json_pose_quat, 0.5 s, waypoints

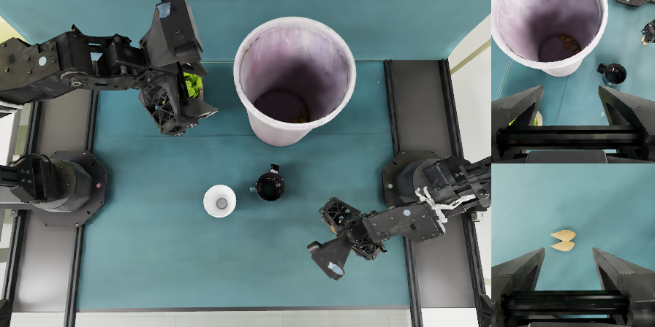R -107 -234 59, -1 2 -100, 73 68 1, 53. L 111 64 376, 18 -64 -74, -96 -27 0, 63. Camera -117 5 848, 22 -1 -98, 0 -100 1
{"right": {"position": [-0.107, -0.234, 0.059], "rotation": [0.008, -0.397, -0.918, -0.010], "gripper": 0.053}, "left": {"position": [0.111, 0.064, 0.376], "rotation": [0.215, 0.743, -0.567, 0.286], "gripper": 0.063}}

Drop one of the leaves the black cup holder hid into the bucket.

{"right": {"position": [-0.112, -0.240, 0.011], "rotation": [-0.001, -0.398, -0.917, -0.006], "gripper": 0.054}, "left": {"position": [0.111, 0.064, 0.375], "rotation": [0.214, 0.742, -0.566, 0.286], "gripper": 0.064}}
